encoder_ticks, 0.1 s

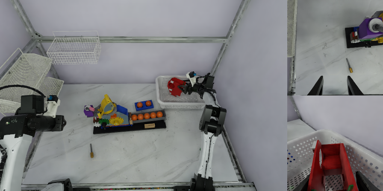R joints -16 153 131 -13 -64 -29, 647 -331 113, 59 76 -26, 78 -62 -6, 66. L joints 7 64 80 -75 3 6, 249 324 268, 51 0 -86, 0 -100 0, 38. Camera -120 -41 891, 65 -2 -76, -2 -100 1
1869,3793,3538,1897,1323,1716,66,2123,2773,2955,1194,2085,2112,38

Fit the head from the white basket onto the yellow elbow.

1868,3820,3589,1848,1301,1743,66,2123,2773,2955,1194,2085,2112,38
